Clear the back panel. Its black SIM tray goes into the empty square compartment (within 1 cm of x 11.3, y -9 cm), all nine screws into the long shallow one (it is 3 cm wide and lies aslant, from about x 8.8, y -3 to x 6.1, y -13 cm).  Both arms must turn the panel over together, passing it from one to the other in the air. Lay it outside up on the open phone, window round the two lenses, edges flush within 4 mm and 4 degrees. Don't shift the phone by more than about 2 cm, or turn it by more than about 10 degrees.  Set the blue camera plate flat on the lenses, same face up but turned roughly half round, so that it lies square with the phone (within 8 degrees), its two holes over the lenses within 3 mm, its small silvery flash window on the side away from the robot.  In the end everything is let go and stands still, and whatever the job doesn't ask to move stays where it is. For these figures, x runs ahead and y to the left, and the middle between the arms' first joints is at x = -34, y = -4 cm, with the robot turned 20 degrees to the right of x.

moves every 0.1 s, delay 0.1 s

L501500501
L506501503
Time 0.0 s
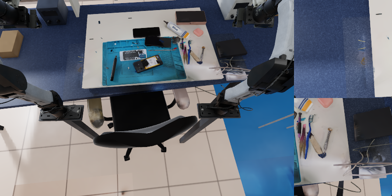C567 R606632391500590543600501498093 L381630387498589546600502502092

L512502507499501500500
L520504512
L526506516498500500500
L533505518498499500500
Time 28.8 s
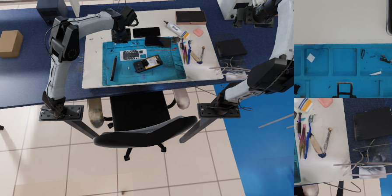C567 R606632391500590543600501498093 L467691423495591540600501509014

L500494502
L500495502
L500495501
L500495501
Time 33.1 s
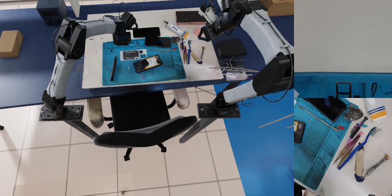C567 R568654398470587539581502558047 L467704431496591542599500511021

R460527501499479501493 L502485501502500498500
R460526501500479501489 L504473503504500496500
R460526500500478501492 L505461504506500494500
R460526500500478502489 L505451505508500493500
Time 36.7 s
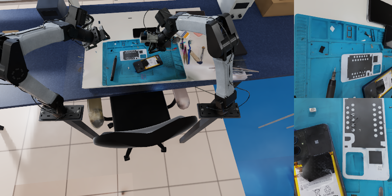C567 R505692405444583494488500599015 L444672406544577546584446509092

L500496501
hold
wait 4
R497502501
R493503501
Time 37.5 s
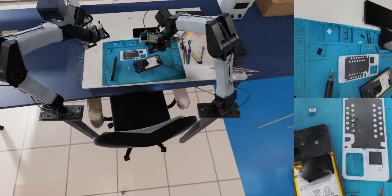C567 R505692405444582494488499599015 L444670407545576547583445508092

R483505502
R474506504
R468507506500502499495
R467509507499503499495
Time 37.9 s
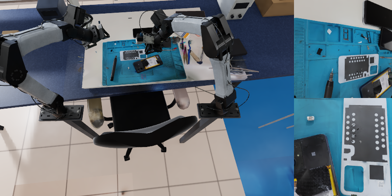C567 R498694405443582493485499599014 L444670407545576547583445508092

R474509507499504498500
R482509506499505498500
R492512506500505498500
R498516506500504498500
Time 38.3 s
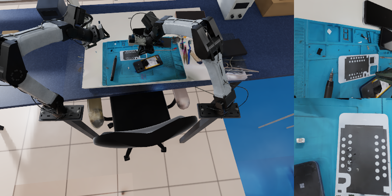C567 R489698405443582492485499599010 L444670407545576547583445508092

R501518505500504498500
R503520503499503498500
R505518500499503497500
R507518498498503497500
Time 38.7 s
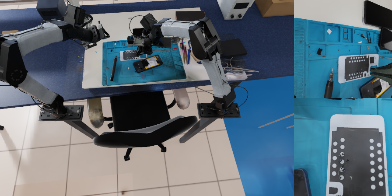C567 R487701407442581495486497599010 L444670407545576547583445508092

R508515497497503496500
R508513497497503496500
R507510497497503496500
R507510497498503496500
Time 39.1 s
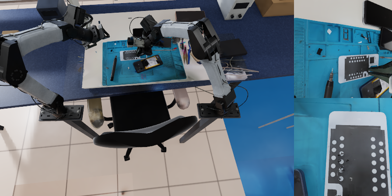C567 R487703407442581495487497599010 L444670407545576547583445508092

R507509497498503497500
R507509497498502497500
R506507498498502497500
R505506498499501498500
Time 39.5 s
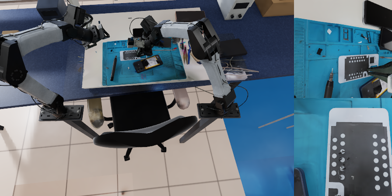C567 R487704407442582495488498599010 L444670407545576547583445508092

R505506498
R505506498
R504505499
R503505500
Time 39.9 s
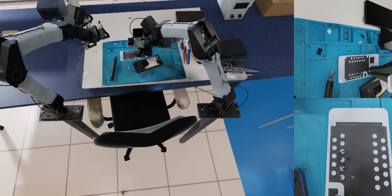C567 R487704407442581495488498599010 L444670407545576547583445508092

R501505502
R498505504
R495505506
R493505509
R493505509
R492506509
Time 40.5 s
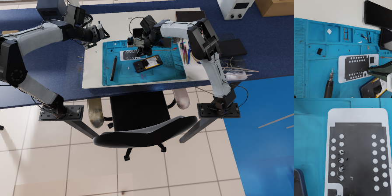C567 R487704407443582494488499599010 L444670407545576547583445508092

R492506509
R492506509
R493507508
R495507506
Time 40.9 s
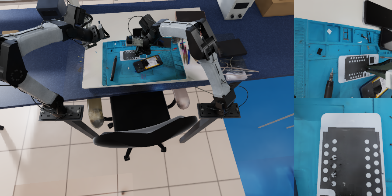C567 R485704409442582494488499599010 L444670407545576547583445508092

R496507504
R497507504
R497507503
R497507504
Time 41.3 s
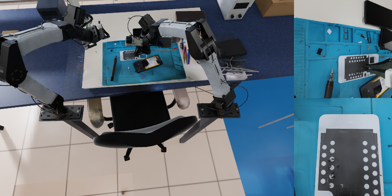C567 R485704410442581494488499599010 L444670407545576547583445508092

R498507502
R500507501
R500507500
R501507500
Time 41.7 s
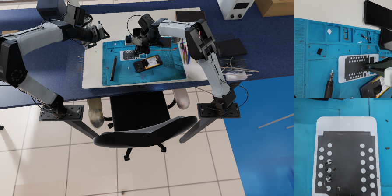C567 R484704410442581494488498599010 L444670407545576547583445508092

R501507500
R501507500
R501507500
R501507500
R501507500
R501507500
R500497501501500499500
R499488503502500501500
R497473505505500504500
R496459507507500506500
R497453507508500507500
R497446507508500508500
R502445505507500507500
R506444503506499508500
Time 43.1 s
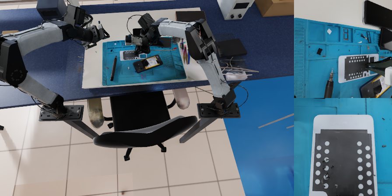C567 R485703411443582496489497599010 L444670407545576547583445508092

R516447501505499507500
R522452499504499506500
R521455502504499506500
R519458504503499506500
